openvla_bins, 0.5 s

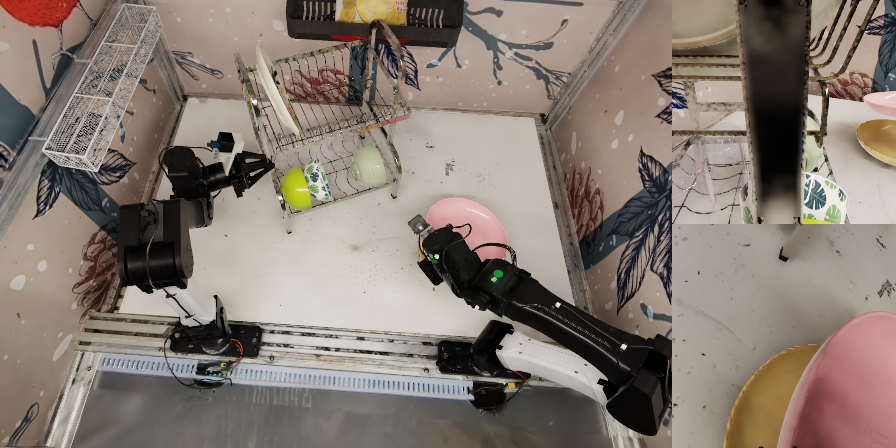R 219 49 895, -8 -31 95, 78 -61 -14, 8. L -155 -139 904, 94 -30 18, 35 82 -44, 18. Camera 951, 1 -47 -88

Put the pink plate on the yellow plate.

134 151 167 131 136 124 0 128 128 128 128 128 128 0
